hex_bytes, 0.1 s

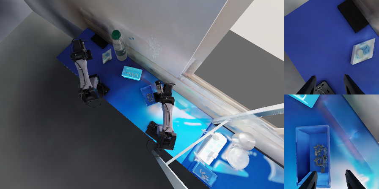R 114 1238 305, -25 88 40, 94 12 33, 49. L -414 1168 581, -14 89 44, 96 1 27, 49. Camera 1348, 0 97 24, 100 0 0

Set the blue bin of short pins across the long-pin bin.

8048087FF8008008007658008008007FF800809765
